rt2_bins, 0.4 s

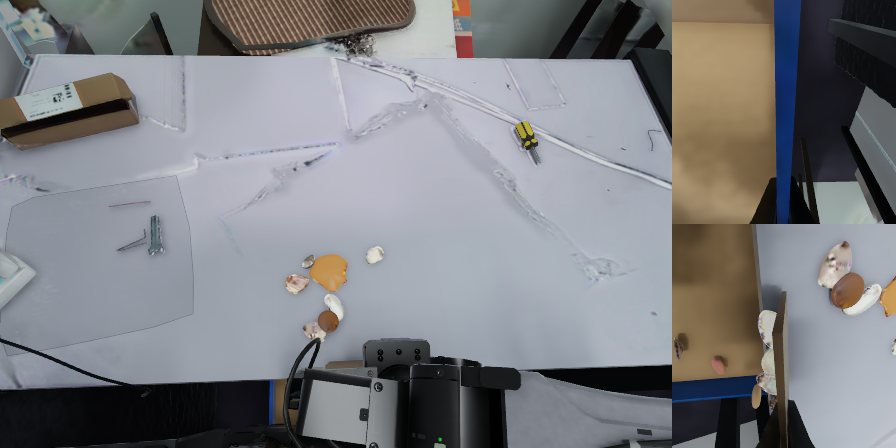R 97 -60 57, 30 -2 -95, 95 -4 30, 3. L 27 94 -74, 20 0 -98, 4 100 0, 7. Camera 67 23 560, 42 -6 -91, -7 -100 4

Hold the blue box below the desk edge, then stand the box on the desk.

0 128 128 128 128 127 128 255 128 128 128 128 128 128 255
